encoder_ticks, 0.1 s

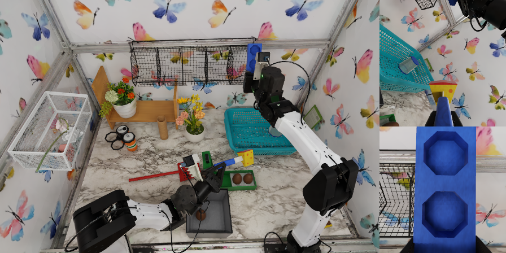R joints 20 103 103 -7 18 1, 547 -194 398, 99 -3 -13, -3 -100 1, 50. L joints -64 90 30 67 -20 -54, 241 -50 231, 72 -68 13, -47 -34 82, 14. Camera -132 63 886, 65 -1 -76, -2 -100 -1
2274,3224,3222,1971,2258,2058,50,1320,3067,2395,2815,1819,1437,14

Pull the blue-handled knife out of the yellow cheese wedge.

2281,3259,3276,1987,2236,2046,8,1296,3090,2379,2940,1768,1449,0
